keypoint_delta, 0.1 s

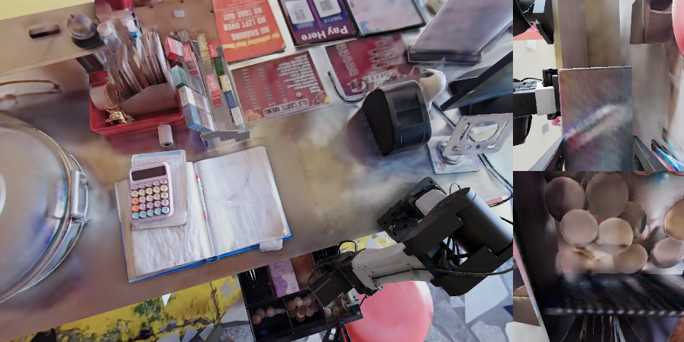R 215 868 -28, 3 100 0, -96 3 -28, 27. L 222 879 -182, 9 3 100, -5 100 -2, 61. Camera 910, -1 95 30, 100 1 0

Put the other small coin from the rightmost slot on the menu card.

R500524496490501492498498495 L500500500500494500500506500
